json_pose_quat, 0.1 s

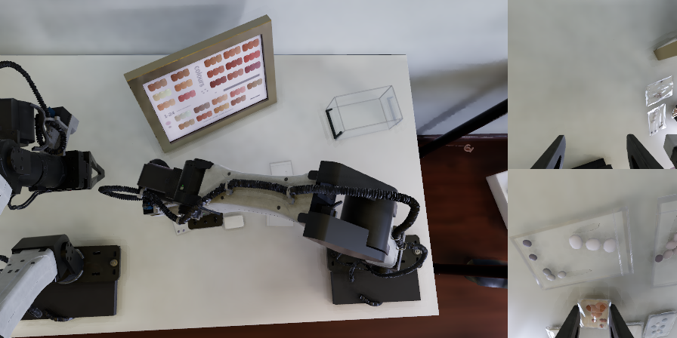R 108 38 17, 0 -1 -100, 100 8 -1, 26. L 169 265 84, 12 -31 -94, -1 -95 31, 57. Camera 2 1 867, 21 -8 -97, -4 -100 7
{"right": {"position": [0.108, 0.038, 0.017], "rotation": [0.003, 0.678, 0.735, -0.006], "gripper": 0.026}, "left": {"position": [0.169, 0.265, 0.084], "rotation": [0.158, 0.986, 0.006, 0.061], "gripper": 0.057}}

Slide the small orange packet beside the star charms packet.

{"right": {"position": [0.109, 0.037, 0.017], "rotation": [0.005, 0.679, 0.734, -0.006], "gripper": 0.024}, "left": {"rotation": [0.158, 0.985, 0.006, 0.062]}}
